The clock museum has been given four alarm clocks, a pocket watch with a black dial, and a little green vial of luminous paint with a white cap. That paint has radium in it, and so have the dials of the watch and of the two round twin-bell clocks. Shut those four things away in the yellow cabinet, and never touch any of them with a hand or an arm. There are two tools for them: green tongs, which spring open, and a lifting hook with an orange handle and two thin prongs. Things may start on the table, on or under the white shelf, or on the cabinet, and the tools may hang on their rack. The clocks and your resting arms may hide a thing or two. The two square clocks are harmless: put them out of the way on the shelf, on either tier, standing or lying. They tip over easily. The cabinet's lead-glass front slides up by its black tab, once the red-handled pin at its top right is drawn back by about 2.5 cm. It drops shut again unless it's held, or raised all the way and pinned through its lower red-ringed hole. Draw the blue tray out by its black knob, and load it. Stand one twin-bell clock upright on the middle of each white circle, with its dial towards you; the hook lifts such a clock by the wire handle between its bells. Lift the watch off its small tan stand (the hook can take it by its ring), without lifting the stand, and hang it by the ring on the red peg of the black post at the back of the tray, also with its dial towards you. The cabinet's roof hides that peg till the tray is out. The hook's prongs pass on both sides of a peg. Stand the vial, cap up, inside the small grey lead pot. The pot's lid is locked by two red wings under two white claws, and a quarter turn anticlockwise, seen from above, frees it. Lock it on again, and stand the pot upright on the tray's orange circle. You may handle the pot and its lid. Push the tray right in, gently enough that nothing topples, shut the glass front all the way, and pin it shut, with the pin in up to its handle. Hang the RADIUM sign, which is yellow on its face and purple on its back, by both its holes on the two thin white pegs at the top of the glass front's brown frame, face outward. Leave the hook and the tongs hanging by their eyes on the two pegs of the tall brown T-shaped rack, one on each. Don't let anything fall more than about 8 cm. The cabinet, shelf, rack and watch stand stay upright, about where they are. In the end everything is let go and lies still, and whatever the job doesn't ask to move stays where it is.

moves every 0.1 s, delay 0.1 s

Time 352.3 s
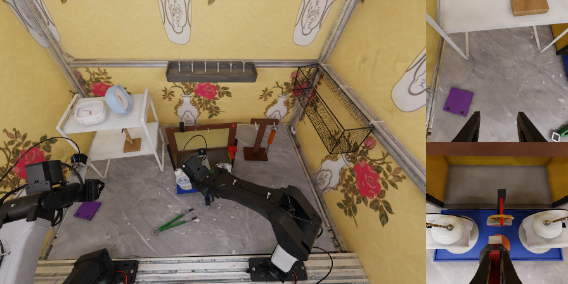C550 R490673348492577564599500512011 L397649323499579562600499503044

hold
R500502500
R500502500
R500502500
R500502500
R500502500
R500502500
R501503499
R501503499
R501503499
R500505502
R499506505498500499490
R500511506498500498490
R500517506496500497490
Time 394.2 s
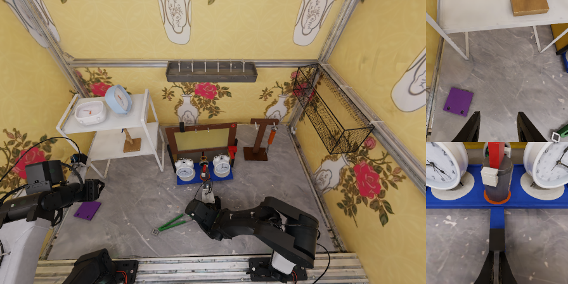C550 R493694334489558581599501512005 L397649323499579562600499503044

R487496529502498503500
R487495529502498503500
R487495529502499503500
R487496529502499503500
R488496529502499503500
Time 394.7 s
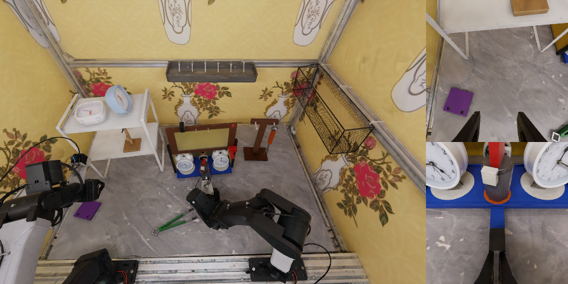C550 R492694343489558581599501512005 L397649323499579562600499503044

R488496529502499503500
R489495528502499503500
R489496525502499503500
R490496522502499503500
R490496519502499503500
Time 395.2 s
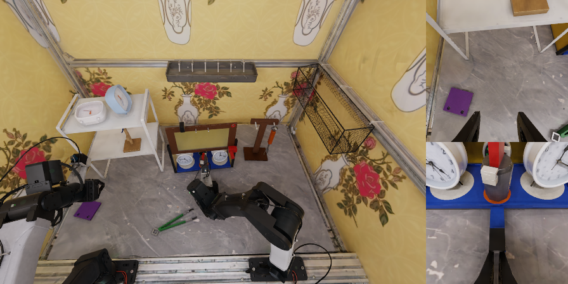C550 R491694351489558581599501512005 L397649323499579562600499503044

R490496518502499503500
R491496517502499503500
R491496516502500504500
R491496515502500504500
R491496514503500504500
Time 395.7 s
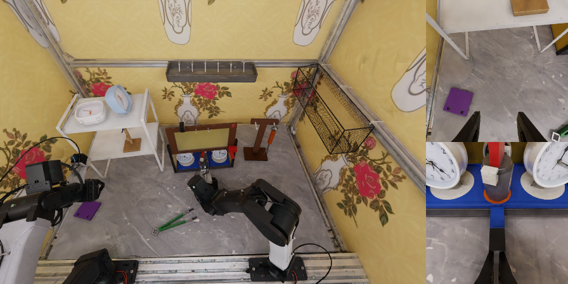C550 R490694354489559580599501512005 L397649323499579562600499503044

R492496513503500503500
R492495513503500504500
R495496509502501503500
R498498506501501502500
R498498506
R498498507
R498498507
R498498507
R498498507
R498498507
R498498506
R498497506
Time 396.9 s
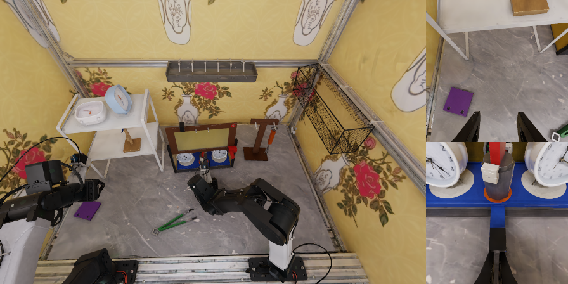C550 R490695355489559580599501513005 L397649323499579562600499503044

R498497506
R498497506
R498497506
R498497506
R498497506
R498497506
R498496506502501502500
R498496506502501502500
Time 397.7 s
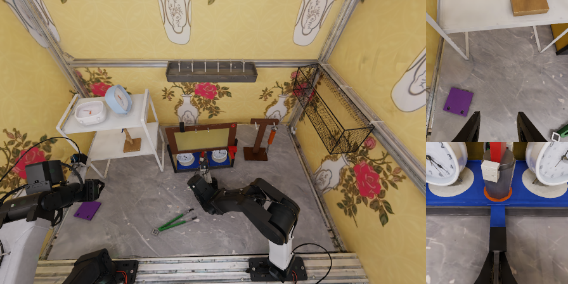C550 R490695355489560579599501513005 L397649323499579562600499503044

R498495506503501502500
R498495506503501502500
R503490494501502499500
R508485483500502497500
R498482465496488491500
R486481447491473486500
R476485442489463481507
R472494444487458477507
R477503447486457474510
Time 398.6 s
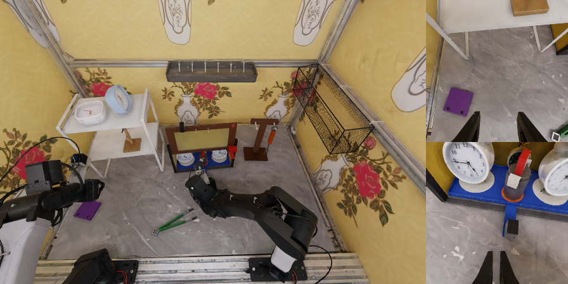C550 R486686346479563575595494531009 L397649323499579562600499503044

R478503448485457474506
R480507445484456473510
R482512443483455471507
R485513442483455471510
R489516441482455470506
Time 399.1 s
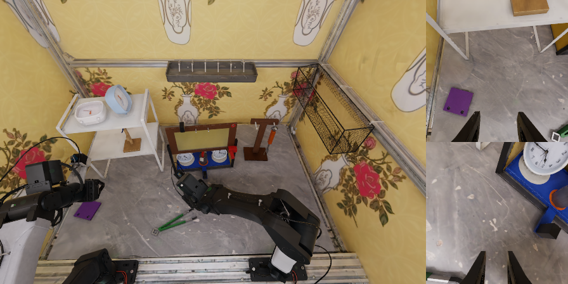C550 R475684334468579552566479572025 L397649323499579562600499503044

R493516439481456469509
R495512439481456470507
R496509439481456470510
R500508438481456470507
R502507438481457469510
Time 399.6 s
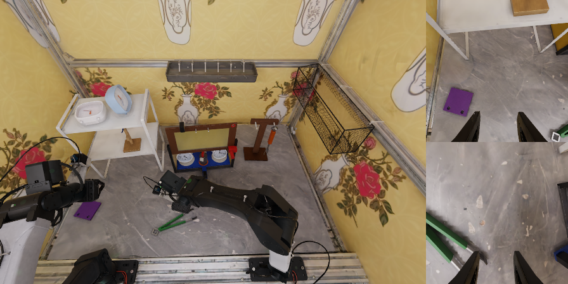C550 R466684321475594525518479596040 L397649323499579562600499503044

R504506438480457469506
R499504444483461473509
R496503449485465476506
R499504457488473481505
R502504464490480485500
